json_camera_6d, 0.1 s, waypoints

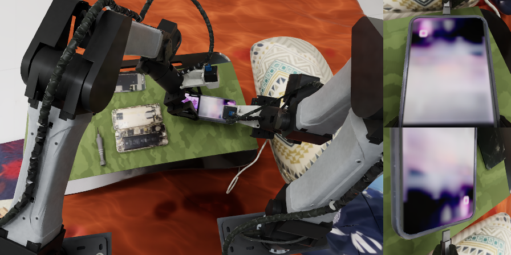R 144 -38 718, -39 -17 90, 15 -98 -12, 8. L 14 -60 724, 60 52 61, -12 81 -57, 80. Camera 689, 7 -43 -90
{"right": {"position": [0.144, -0.038, 0.718], "rotation": [-0.908, -0.084, -0.409, 0.147, -0.981, -0.124], "gripper": 0.008}, "left": {"position": [0.014, -0.060, 0.724], "rotation": [0.792, -0.266, -0.550, -0.124, 0.811, -0.571], "gripper": 0.080}}

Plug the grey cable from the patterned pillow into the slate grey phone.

{"right": {"position": [0.143, -0.036, 0.719], "rotation": [-0.907, -0.078, -0.414, 0.135, -0.985, -0.109], "gripper": 0.000}, "left": {"position": [0.013, -0.061, 0.724], "rotation": [0.792, -0.269, -0.549, -0.121, 0.812, -0.572], "gripper": 0.039}}
